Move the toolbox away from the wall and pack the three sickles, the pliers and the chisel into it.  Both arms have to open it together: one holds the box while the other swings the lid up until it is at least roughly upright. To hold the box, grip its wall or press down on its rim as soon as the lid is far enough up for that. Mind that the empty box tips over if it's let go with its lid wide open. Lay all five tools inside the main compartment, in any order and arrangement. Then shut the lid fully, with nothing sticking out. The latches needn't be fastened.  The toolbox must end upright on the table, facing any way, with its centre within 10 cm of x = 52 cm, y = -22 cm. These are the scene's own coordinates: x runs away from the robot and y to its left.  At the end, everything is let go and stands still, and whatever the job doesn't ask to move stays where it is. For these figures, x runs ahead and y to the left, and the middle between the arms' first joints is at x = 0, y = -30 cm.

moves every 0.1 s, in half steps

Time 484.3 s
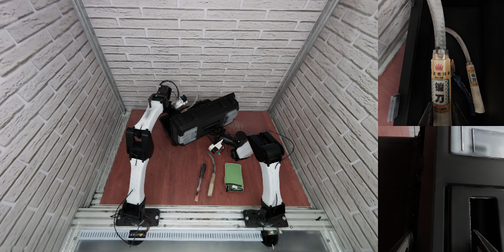C551 R531686387409489540505401485070 L488680417545580539557508418022

L511578507504534522490
L511572507506532519490
L509588505504530522490
L506598503504530522490
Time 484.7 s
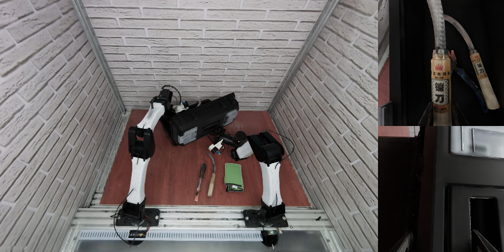C551 R531686387409489540505401485070 L487690417541585534544515411022

L505604506504530522490
L509612511506528519490
L511612513506524516490
L518594514507518509490
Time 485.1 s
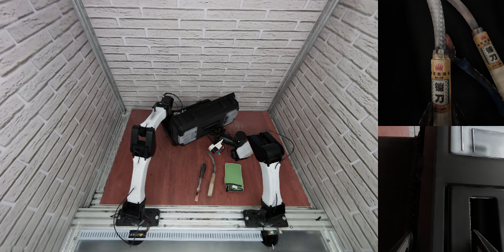C551 R531686387409489540505401485070 L485704417536588530532519407022

L522572516507514505490
L524544516506510501519
L525526511504508500519
L523520508502506498516
